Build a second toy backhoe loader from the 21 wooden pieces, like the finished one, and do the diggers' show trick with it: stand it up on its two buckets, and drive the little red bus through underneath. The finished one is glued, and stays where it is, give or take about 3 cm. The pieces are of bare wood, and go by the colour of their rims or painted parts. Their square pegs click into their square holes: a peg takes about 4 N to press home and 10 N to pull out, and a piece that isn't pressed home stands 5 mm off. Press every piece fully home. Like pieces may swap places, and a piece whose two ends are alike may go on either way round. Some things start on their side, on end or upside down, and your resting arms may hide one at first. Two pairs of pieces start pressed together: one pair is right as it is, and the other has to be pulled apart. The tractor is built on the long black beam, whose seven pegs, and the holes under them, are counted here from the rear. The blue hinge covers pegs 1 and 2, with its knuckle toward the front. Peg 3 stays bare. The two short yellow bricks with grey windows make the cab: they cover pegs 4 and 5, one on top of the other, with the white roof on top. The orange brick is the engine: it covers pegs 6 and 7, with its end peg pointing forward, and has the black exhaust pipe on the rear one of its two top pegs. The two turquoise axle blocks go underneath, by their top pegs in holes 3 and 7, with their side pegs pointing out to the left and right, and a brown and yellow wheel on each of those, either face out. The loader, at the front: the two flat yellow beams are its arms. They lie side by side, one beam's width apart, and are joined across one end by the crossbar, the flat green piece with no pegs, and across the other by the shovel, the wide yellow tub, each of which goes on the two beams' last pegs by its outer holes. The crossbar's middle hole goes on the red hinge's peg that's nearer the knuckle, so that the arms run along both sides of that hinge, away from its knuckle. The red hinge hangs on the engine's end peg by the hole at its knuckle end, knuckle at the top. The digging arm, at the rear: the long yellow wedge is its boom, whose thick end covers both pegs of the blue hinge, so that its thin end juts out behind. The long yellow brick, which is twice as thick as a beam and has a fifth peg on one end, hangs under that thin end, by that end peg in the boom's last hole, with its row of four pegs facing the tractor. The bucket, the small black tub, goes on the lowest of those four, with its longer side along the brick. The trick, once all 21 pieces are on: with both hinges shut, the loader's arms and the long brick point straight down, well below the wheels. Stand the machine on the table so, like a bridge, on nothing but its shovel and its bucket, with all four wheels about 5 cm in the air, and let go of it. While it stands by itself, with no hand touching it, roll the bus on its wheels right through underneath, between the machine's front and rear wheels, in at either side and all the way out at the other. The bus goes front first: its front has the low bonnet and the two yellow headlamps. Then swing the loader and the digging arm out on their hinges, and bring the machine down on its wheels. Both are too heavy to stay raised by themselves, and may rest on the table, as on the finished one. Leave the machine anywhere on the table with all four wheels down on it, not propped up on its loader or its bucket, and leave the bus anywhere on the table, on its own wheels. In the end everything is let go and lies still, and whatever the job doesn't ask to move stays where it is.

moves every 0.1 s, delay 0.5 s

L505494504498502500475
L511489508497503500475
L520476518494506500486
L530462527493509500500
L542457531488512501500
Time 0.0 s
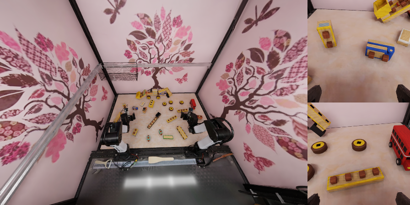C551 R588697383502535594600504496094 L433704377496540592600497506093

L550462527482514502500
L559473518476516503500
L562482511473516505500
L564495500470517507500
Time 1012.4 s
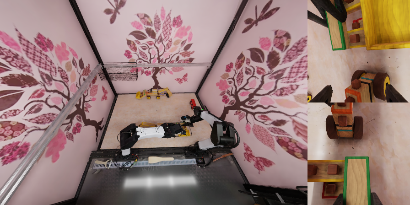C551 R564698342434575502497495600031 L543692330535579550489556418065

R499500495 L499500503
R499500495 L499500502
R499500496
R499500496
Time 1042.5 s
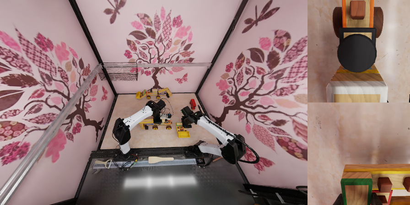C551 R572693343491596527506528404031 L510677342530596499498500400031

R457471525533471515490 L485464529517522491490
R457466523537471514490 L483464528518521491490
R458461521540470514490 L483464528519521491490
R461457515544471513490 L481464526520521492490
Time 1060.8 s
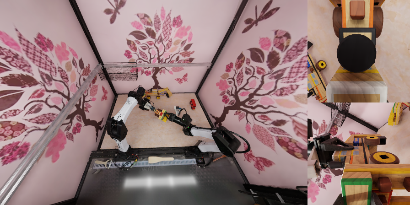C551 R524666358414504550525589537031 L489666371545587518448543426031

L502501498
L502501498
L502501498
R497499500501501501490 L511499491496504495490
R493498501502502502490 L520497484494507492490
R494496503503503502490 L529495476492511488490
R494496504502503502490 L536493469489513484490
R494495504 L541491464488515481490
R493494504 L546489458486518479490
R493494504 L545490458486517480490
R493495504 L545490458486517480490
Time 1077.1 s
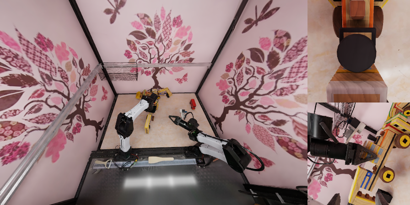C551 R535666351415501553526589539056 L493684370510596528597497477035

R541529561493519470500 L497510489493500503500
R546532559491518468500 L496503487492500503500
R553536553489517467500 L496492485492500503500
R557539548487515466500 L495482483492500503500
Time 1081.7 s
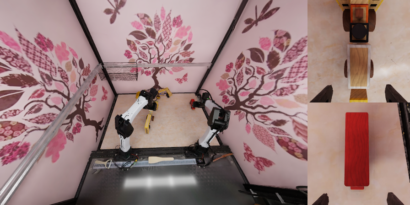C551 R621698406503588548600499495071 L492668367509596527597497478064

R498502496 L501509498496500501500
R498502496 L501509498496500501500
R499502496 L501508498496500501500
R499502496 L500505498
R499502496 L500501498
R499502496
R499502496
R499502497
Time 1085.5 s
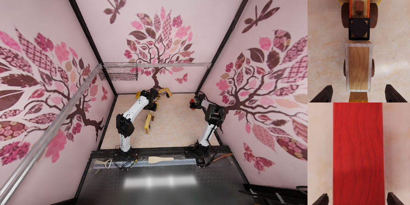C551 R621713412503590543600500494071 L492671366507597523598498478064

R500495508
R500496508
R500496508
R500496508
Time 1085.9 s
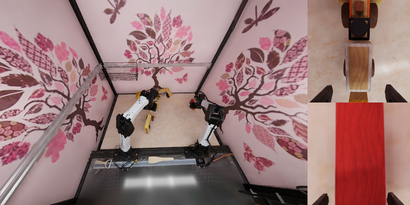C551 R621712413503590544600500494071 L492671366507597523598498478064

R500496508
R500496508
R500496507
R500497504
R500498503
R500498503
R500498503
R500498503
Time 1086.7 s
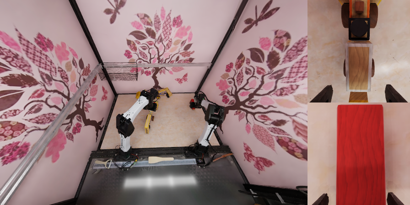C551 R621712414503589545600499494071 L492671366507597523598498478064

R500498503
R500498503
R500499502
R500500501
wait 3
R499500500500500500460
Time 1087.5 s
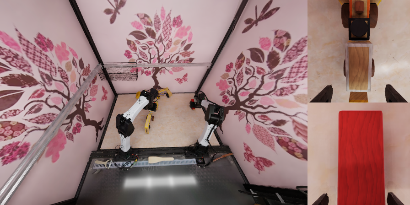C551 R621711414503589546600499494071 L492671366507597523598498478064

R499501500500500500460
R499501500500500500460
R499501500500500500464
R499501500500500500464
R499501500500500500464
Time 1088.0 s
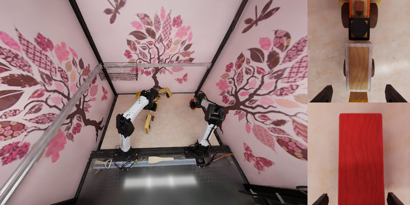C551 R621711415503589546600499494054 L492671366507597523598498478064

hold
hold
hold
hold
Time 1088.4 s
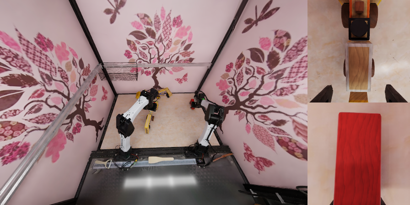C551 R621711415504589546600499494037 L492671366507597523598498478064

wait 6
R499490498
R499480498
R499464498
R498449498
R485444500502494500490
R473443500503488499490
R456453497503482499490
R445462495503476499490
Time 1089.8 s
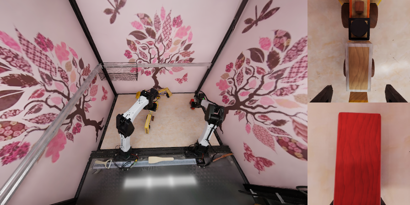C551 R621711414503590544600499494037 L492671366507597523598498478064

R441470493504474500490
R441474490504473500490
R443479485504473500490
R444482482504473501490
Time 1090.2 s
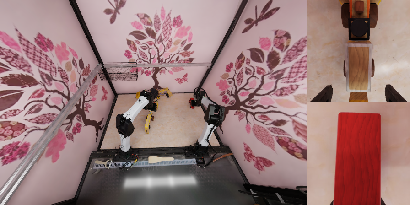C551 R615704414501591541600499499037 L492671366507597523598498478064

R444484479504472501490
R445483479504472501490
R445482478505472502490
R445482476505472502490
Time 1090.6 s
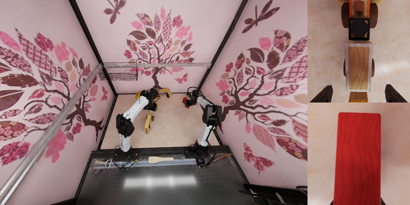C551 R593701411490592539596499527037 L492671366507597523598498478064

R447484472505472503490
R448484470505472503490
R450485468505471504490
R450484468506471504490
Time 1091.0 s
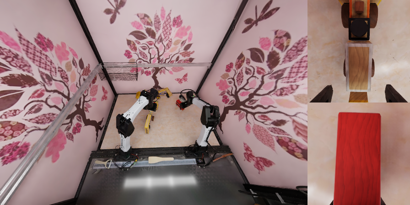C551 R574703404480592533585500552037 L492671366507597523598498478064

R452484465506471505490
R453485464506471506490
R455484462506471507490
R457484461505471507490
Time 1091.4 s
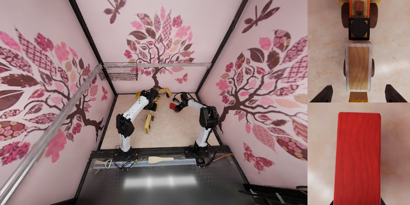C551 R559705395473593526570501571037 L492671366507597523598498478064

R464489466505476507490
R471494472504480507490
R482498482504487506490
R488499490504492506490
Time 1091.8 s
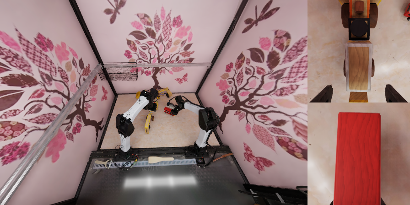C551 R542706380465592516545501589037 L492671366507597523598498478064

R492497496504495506490
R493496498503496505490
R494495498502497505490
R495496497501497504490
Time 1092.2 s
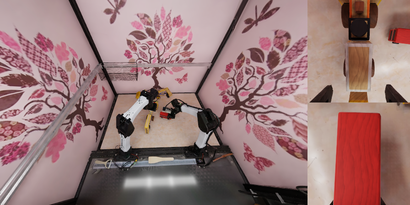C551 R533709370460591509525502597037 L492671366507597523598498478064

R496498496501498504490
R497500496500498503490
R498500495500498503490
R499499495499498502490
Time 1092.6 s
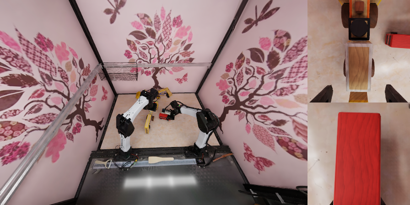C551 R532711369459590510523500597037 L492671366507597523598498478064

R500499495
R501499494
R501499494
R501499494
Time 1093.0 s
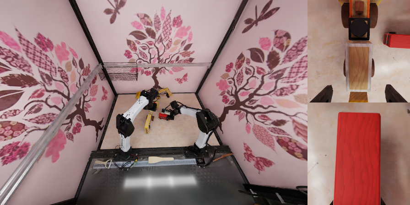C551 R531711370457589512523498597037 L492671366507597523598498478064

R501499494
R501499494
R501499494
R501499494
R502498495
R502498496
R502498496
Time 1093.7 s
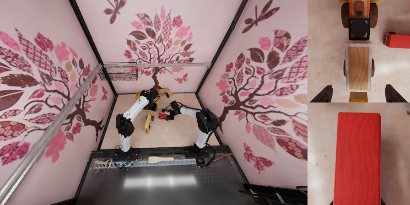C551 R531711370456589512522498597037 L492671366507597523598498478064

R502498496
R502498496
R502498496
R502498496
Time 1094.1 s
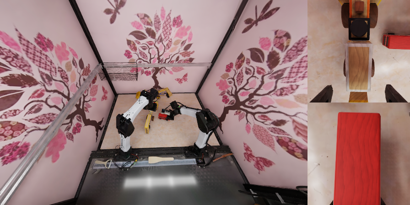C551 R530711369455589511521498598037 L492671366507597523598498478064

R502498496
R501498497
R501498498
hold
R500498501
R500498501
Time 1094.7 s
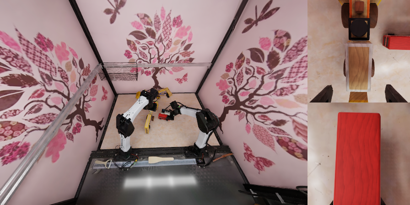C551 R530711368455589510520499598037 L492671366507597523598498478064

R500498501
R500498501
R500498501
R500498501
R500498501
R500498502
R500498502
R500499502
R500498502
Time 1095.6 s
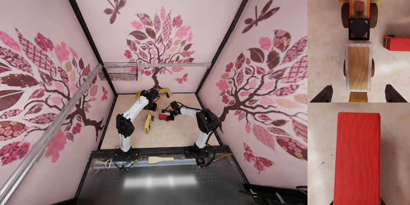C551 R531711368455589509520500598037 L492671366507597523598498478064

R500499503
R499499503
R499499502
R499499503
R501498505501501501534
R502498506501502501534
R501498506502502501530
R502498506
R504489505
R507480505
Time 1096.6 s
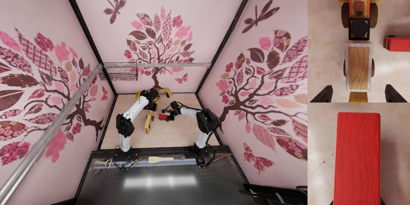C551 R531711367456589509520500598039 L492671366507597523598498478064

R511468503
R513460503
R515452505502501503500
R517449506502501506500
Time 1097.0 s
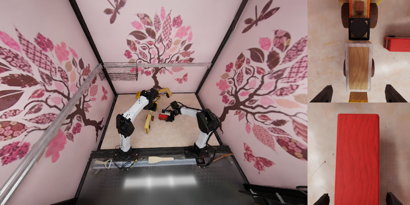C551 R531710367455589509520500598069 L492671366507597523598498478064

R516464510504502520500
R513479515507504534500
R514504507511502544500
R513517500515500549500
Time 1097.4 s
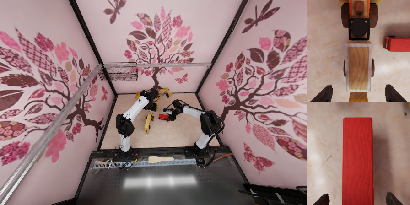C551 R535700367454588511523500597069 L492671366507597523598498478064

R509519494520496545500
R507511494526494540500
R501508502525493529500
R499510506521494520500
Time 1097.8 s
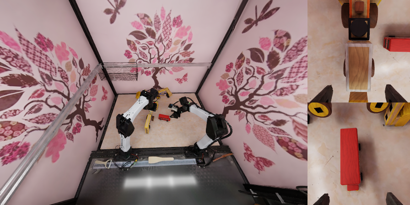C551 R543693368435575516530506595069 L492671366507597523598498478064

R495506512517495511500
R495505512514497507500
R497502509510498504500
R498502505506499502500
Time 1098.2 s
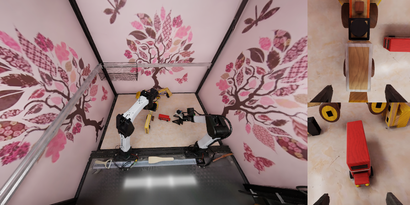C551 R549703361414546522530511595069 L492671366507597523598498478064

R499502504503499501500
R500504502
R500504502
R500505502
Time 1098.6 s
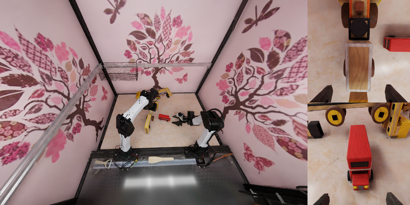C551 R548707362408531524525501597069 L492671366507597523598498478064

R500505502
R500505502
R500505502
R500505502
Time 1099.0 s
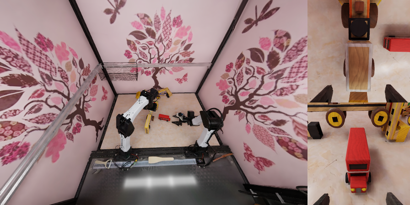C551 R548706363408530524525500597069 L492671366507597523598498478064

R500505502
R499505502
R499505502
R500505502
R500505503
R500505503
R500505502
R500505503
R500505502
R500505502
R500505502
R500505502
R500505502
R500505502
R500505502
R500504502
R500503503
R500500503
R500499503
R500499503
R499499503502500500460
R499499503502500500460
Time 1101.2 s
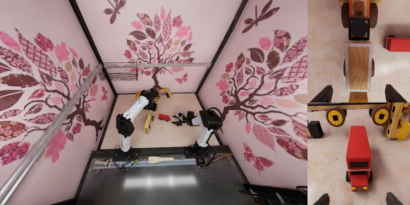C551 R548707362408530523525501597069 L492671366507597523598498478064

R500499503502500500460
R500500502501500500470
R500501502500500500479
hold
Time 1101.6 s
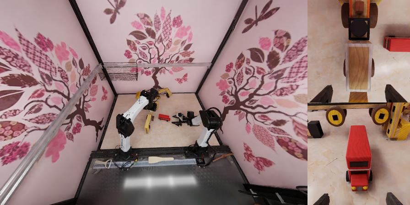C551 R548707363408530523525500597051 L492671366507597523598498478064

hold
hold
hold
R498500503
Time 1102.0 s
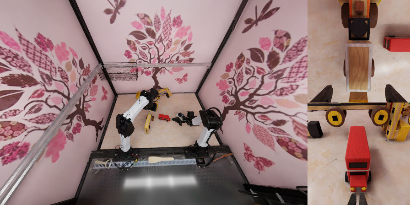C551 R548707363408530524525499597001 L492671366507597523598498478064

R496499503
R494499504
R491499504
R489500504501500500500
R489500506
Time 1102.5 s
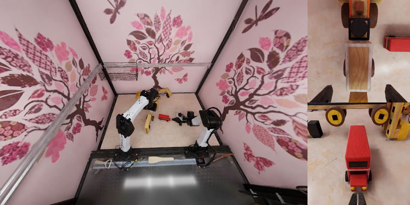C551 R548707363408530523525500597000 L492671366507597523598498478064

R489501508501501499500
R489501509
R488500510
R487500510501502498500
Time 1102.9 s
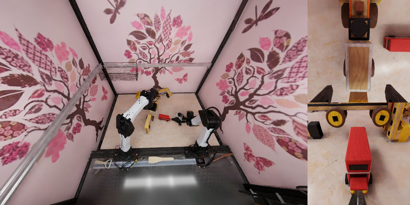C551 R546707363407529522523500597000 L492671366507597523598498478064

R485500511501503498500
R483500512501503498500
R481501512501504498500
R480501512500504498500
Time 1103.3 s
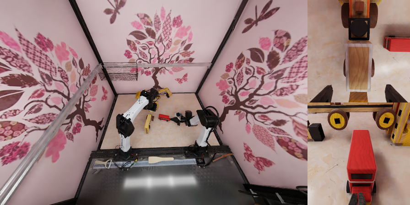C551 R542707363406528520521500598000 L492671366507597523598498478064

R480501513500505498500
R480501514500505498500
R479501514500505499500
R479500514501505499500
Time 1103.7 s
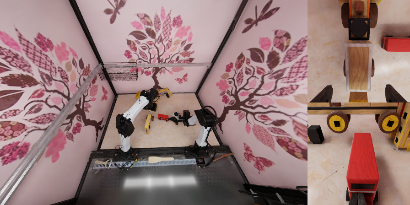C551 R538707364406528519519499598000 L492671366507597523598498478064

R479500514501505499500
R479500514501506499500
R479500514500506499500
R479500514500506499500
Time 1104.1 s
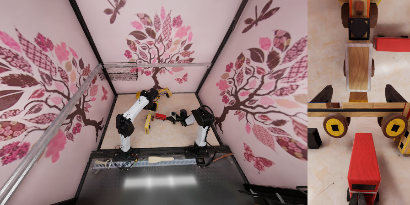C551 R530707366406529518518499598000 L492671366507597523598498478064

R479500514500506499500
R479500514501505499500
R478500514501505499500
R478500514501505499500
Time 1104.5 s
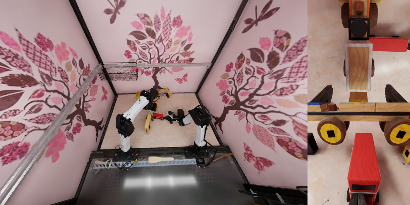C551 R522707367406528518518499598000 L492671366507597523598498478064

R478500514501506499500
R479500514500506499500
R479500513500506499500
R479500513500506499500
